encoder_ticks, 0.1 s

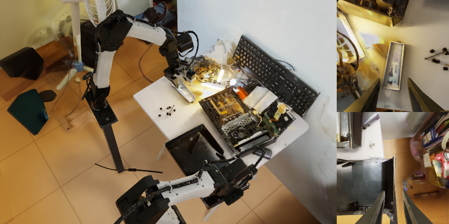R joints 0 66 35 -33 0 0, 260 -311 82, 44 0 -90, -1 -100 0, 36. L joints -4 108 71 -43 21 71, 370 224 56, 14 -37 -92, -97 -25 -4, 56. Camera -123 -546 1129, 28 50 -82, 87 -49 -1
2045,2797,2447,1672,2048,2048,36,2001,3278,2860,1555,2285,2851,56

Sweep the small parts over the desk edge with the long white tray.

2053,2804,2424,1715,2057,2066,36,1989,3315,2888,1552,2311,2895,56
